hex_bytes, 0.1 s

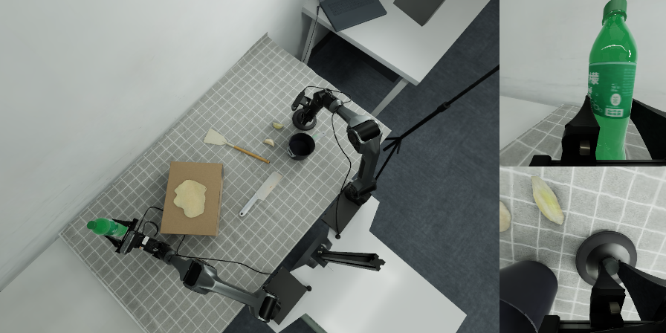R 269 1234 601, -11 99 8, 50 -1 86, 26. L -555 1156 75, -88 -25 40, 41 -1 91, 57. Camera 1273, 0 96 28, 100 0 0

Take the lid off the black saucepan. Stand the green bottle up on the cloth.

800800800800800800FFF800800800800800800C27
